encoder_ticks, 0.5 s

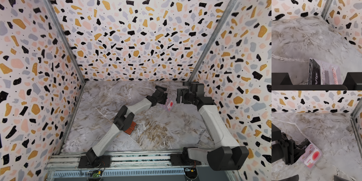R joints 0 72 71 -41 1 0, 335 -305 233, 75 -1 -66, 0 -100 1, 73. L joints -48 151 132 -11 1 -20, 445 -227 73, 57 -66 -49, -60 -74 30, 34. Camera -133 61 883, 66 -4 -75, -3 -100 3
2052,2864,2858,1580,2054,2046,73,1497,3761,3547,1927,2054,1824,34

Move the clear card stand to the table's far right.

2052,2864,2858,1580,2054,2046,73,1499,3789,3575,1932,2048,1807,0
